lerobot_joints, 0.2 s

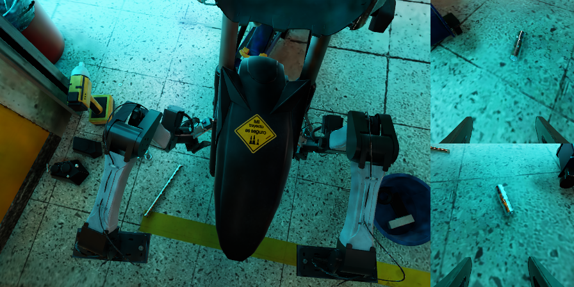R joints -3 159 74 8 -51 -72, 395 -202 74, 19 77 -61, 97 -25 -2, 63. L joints -17 157 69 31 35 40, 404 87 81, 27 -68 -68, -93 -38 2, 70. Camera 57 -8 1165, 28 5 -96, 7 -100 -3
{"right_j1.pos": -3.1, "right_j2.pos": 159.2, "right_j3.pos": 74.0, "right_j4.pos": 8.1, "right_j5.pos": -51.5, "right_j6.pos": -72.1, "right_grip.pos": 68, "left_j1.pos": -16.9, "left_j2.pos": 156.7, "left_j3.pos": 69.5, "left_j4.pos": 30.9, "left_j5.pos": 35.3, "left_j6.pos": 39.8, "left_grip.pos": 76}

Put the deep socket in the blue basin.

{"right_j1.pos": 1.9, "right_j2.pos": 163.2, "right_j3.pos": 83.1, "right_j4.pos": 2.7, "right_j5.pos": -53.8, "right_j6.pos": -73.6, "right_grip.pos": 67, "left_j1.pos": -16.9, "left_j2.pos": 156.7, "left_j3.pos": 69.5, "left_j4.pos": 30.9, "left_j5.pos": 35.3, "left_j6.pos": 39.8, "left_grip.pos": 76}
